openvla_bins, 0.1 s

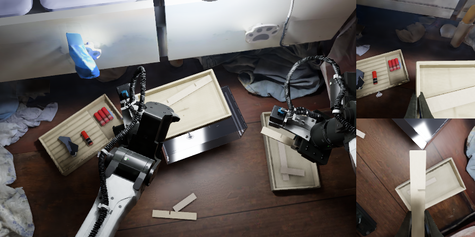R 275 57 786, -23 22 95, 44 -85 31, 17. L -105 -5 814, -24 -43 87, 94 -33 10, 3. Camera 967, 0 -32 -95

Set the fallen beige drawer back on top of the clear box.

128 128 128 128 128 128 30 133 127 129 128 129 130 0
